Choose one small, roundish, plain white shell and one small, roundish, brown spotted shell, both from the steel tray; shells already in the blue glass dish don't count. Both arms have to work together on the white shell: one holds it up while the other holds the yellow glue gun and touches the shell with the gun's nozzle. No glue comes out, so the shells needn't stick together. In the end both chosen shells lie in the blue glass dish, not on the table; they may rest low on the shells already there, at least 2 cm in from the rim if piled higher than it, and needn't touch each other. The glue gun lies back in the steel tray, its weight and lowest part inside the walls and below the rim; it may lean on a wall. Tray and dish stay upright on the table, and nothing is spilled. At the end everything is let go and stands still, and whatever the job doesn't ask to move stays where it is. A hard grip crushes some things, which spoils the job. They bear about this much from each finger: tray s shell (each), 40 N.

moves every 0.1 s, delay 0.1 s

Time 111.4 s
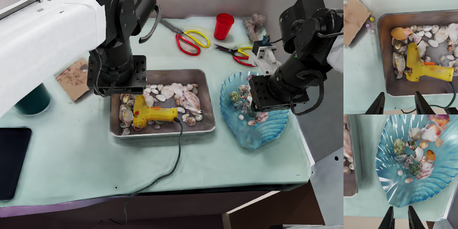C560 R559614322498599514599500517022 L484611325499599516600500506044

R499484503505500501500 L497489499503499501500
R499484503505500501500 L498489499503499501500
R499484503505500501500 L498489499503500501500
R499484504505500501500 L498489499503500501500
R499484504506500501500 L498489499503500501500
R499484504506500501500 L498489499503500501500
R499484504506500501500 L498489499503500501500
R499484504505500501500 L498489499503500501500
R499484504505500501500 L499489500
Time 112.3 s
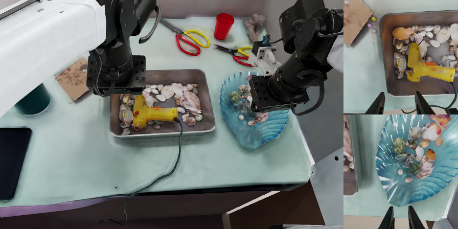C560 R559614321498599513598500518022 L483610324498599516600501506044

R499484504506501501500 L500491500
R499485504506501501500 L500494500
R499485504505501501500 L500497501
R499485503505501501500 L500497501
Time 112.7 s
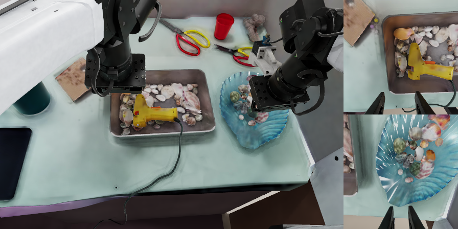C560 R559614321498599514598500518022 L483608324498598517600501506044

R499485503505501501500 L501497501
R499485504505501501500 L501497501
R499485504506501501500 L501497501
R499485504506501501500 L500497502
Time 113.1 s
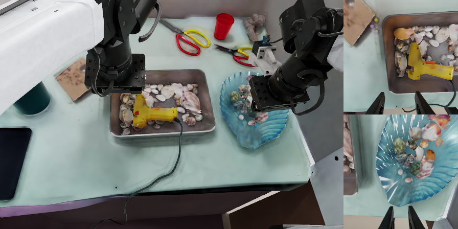C560 R559614321498599514598500518022 L483608324497598517600501506044

R499485504505501501500 L501497502
R499485503505501501500 L501497502
R499485503505501501500 L501497502
R499485504505501501500 L501497502
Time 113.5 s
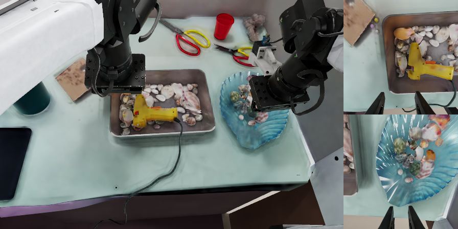C560 R559614321498599514598500518022 L483608324497598517600501506044

R499485504505501501500 L501497502
R499485504506501501500 L501497502
R499485504506501501500 L501497502
R499485504505501501500 L501497502
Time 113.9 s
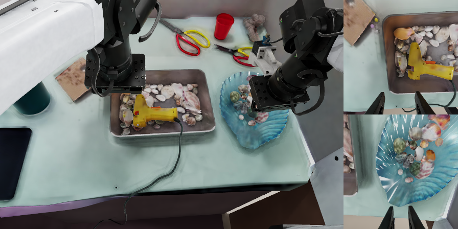C560 R559614321498599514598500518022 L483608324497598517600501506044

R499485503505501501500 L501497502
R498485503505501501500 L501498502
R499485504505501501500 L500498502
R499485504505501501500 L500498501
R499485504506501501500 L500498501
done
